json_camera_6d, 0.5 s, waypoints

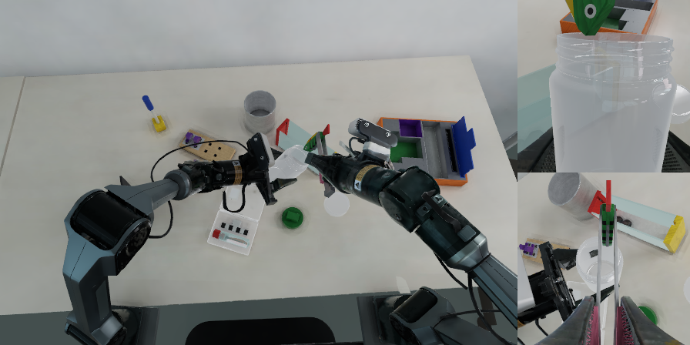R 136 -11 665, -30 -20 93, 88 33 35, 19. L 66 -9 823, 86 -8 50, 28 90 -34, 63. Camera 860, -1 -39 -92
{"right": {"position": [0.136, -0.011, 0.665], "rotation": [0.379, -0.922, -0.075, 0.877, 0.332, 0.348], "gripper": 0.019}, "left": {"position": [0.066, -0.009, 0.823], "rotation": [0.426, -0.430, -0.796, 0.276, 0.900, -0.339], "gripper": 0.063}}

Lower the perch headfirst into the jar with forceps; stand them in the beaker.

{"right": {"position": [0.134, -0.014, 0.658], "rotation": [0.330, -0.936, -0.125, 0.895, 0.267, 0.358], "gripper": 0.014}, "left": {"position": [0.066, -0.021, 0.832], "rotation": [0.442, -0.437, -0.783, 0.287, 0.896, -0.339], "gripper": 0.023}}
